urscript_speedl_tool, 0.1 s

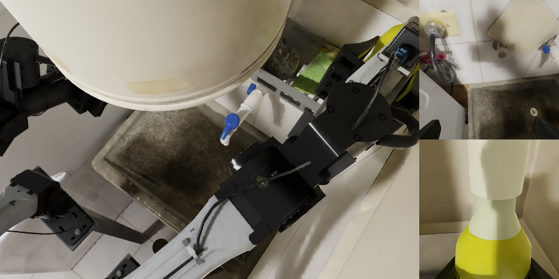R 230 397 241, 66 10 74, 75 -2 -66, 60. L -212 641 359, 56 55 62, 74 1 -68, 92. Camera 1124, 0 95 32, 100 0 0

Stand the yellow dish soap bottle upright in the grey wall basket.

speedl(in_tool([-0.065, 0.001, 0.026, 0.05, 0.14, 0.01]), a=5) # right
rq_move(118) # right
speedl(in_tool([0.000, 0.000, 0.000, 0.00, 0.00, 0.00]), a=5) # left
rq_move(0) # left
